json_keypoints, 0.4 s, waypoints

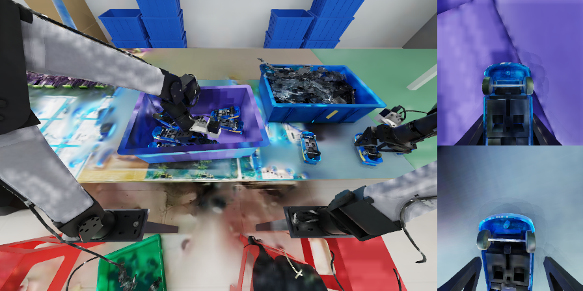R 247 -584 33, 21 4 -98, -26 -96 -10, 77. L 260 53 41, -19 -43 -88, -93 36 2, 50. Camera -23 -1 458, 55 -1 -84, -2 -100 1
{"right": {"points": [221.5, -589.3, 149.7, 259.9, -537.7, 37.3, 234.5, -631.2, 27.9]}, "left": {"points": [282.8, 104.7, 146.9, 227.7, 65.8, 41.7, 292.9, 40.5, 40.1]}}

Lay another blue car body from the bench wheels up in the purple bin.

{"right": {"points": [222.9, -588.3, 149.5, 260.2, -538.1, 36.9, 236.4, -628.5, 27.8]}, "left": {"points": [283.9, 104.1, 147.0, 236.2, 63.3, 40.9, 288.6, 43.6, 39.7]}}
